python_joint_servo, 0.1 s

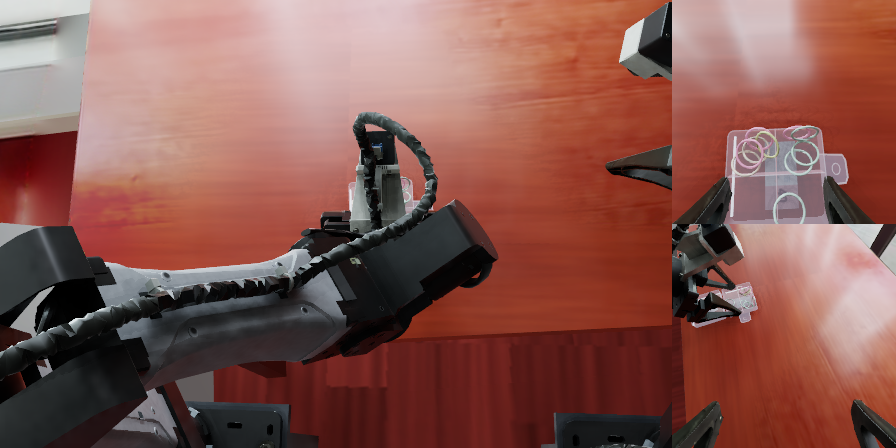R joints -17 90 60 -63 -49 -92, 279 -182 147, 20 73 -65, 96 -26 -1, 93. L joints -59 91 33 -12 -35 -52, 228 38 25, 64 4 -77, 2 -100 -4, 67. Camera 3 -15 724, 30 14 -94, 4 -99 -13
right.servo_j([-0.293, 1.563, 1.052, -1.103, -0.862, -1.614])
right.gripper.move(0.093)
left.servo_j([-1.026, 1.589, 0.583, -0.202, -0.605, -0.914])
left.gripper.move(0.067)

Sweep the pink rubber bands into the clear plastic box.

left.servo_j([-1.025, 1.610, 0.577, -0.145, -0.574, -0.905])
left.gripper.move(0.063)
